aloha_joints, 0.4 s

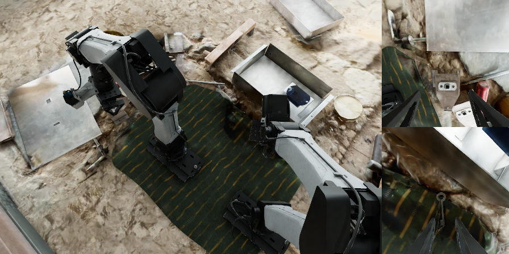R joints 38 78 36 -24 13 6, 247 -24 24, 44 7 -89, 45 -88 15, 37. L joints 89 88 62 -62 -14 -74, -36 438 75, -25 4 -97, 29 96 -3, 87. Camera -118 0 688, 29 25 -92, 65 -76 0
[1.546, 1.538, 1.084, -1.084, -0.246, -1.299, 0.92, 0.662, 1.370, 0.629, -0.415, 0.226, 0.113, 0.39]

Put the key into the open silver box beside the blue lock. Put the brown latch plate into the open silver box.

[1.538, 1.588, 0.928, -0.853, -0.251, -1.321, 0.91, 0.661, 1.489, 0.571, -0.227, 0.216, 0.126, 0.38]
